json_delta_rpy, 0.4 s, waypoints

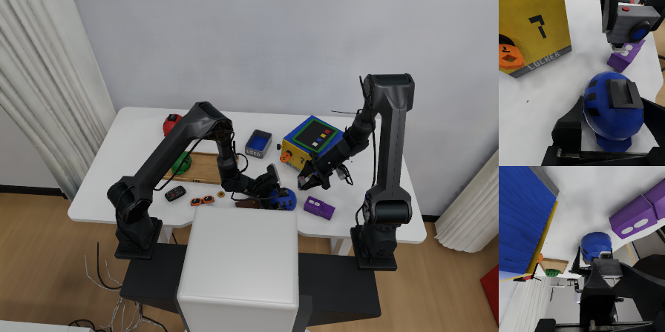R 250 -154 100, -12 61 -78, -97 -23 -3, 38. L 234 -79 21, 16 -73 -67, -97 -23 2, 87. Camera -478 -11 983, 67 3 -74, 5 -100 0

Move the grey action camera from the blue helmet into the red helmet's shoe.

{"right": {"position": {"x": -5.5, "y": -13.5, "z": 47.2}, "rotation": {"roll": 0.1, "pitch": 0.8, "yaw": -0.4}, "grip": 0.00}, "left": {"position": {"x": 26.7, "y": 18.5, "z": 88.9}, "rotation": {"roll": -2.7, "pitch": -4.4, "yaw": 7.4}, "grip": 0.46}}
